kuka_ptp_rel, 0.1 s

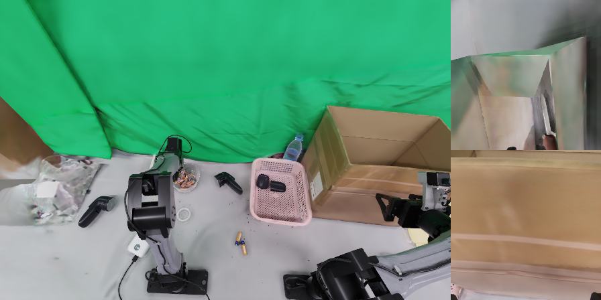R joints -74 67 79 -78 -54 -62, 195 -400 309, 85 1 -53, 1 -100 -1, 92. L joints 7 106 69 -32 -31 15, 388 371 65, 24 55 -80, 3 -83 -56, 14. Camera -66 78 817, 63 1 -78, 4 -100 1

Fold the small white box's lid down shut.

L: PTP_REL {A1 -2.26, A2 -0.13, A3 1.07, A4 -2.40, A5 -2.95, A6 -1.72}
L: GRIP(13.8)
